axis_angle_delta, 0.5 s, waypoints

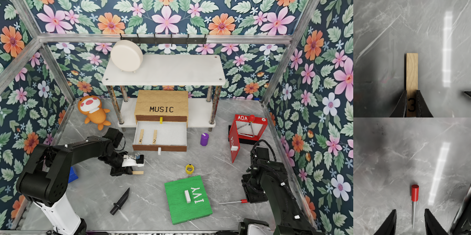R 157 -340 70, 5 -6 -100, -99 -10 -5, 39. L 279 160 18, -2 -41 -91, -100 -1 3, 14. Camera -130 -44 883, 64 -1 -76, 0 -100 1

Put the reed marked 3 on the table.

right position: -0.8 -0.1 -1.4; rotation: 0.26 0.68 -0.68 3.5; gripper: 4.0
left position: 0.4 -0.1 -0.4; rotation: -0.53 -0.84 0.10 1.7; gripper: 0.9
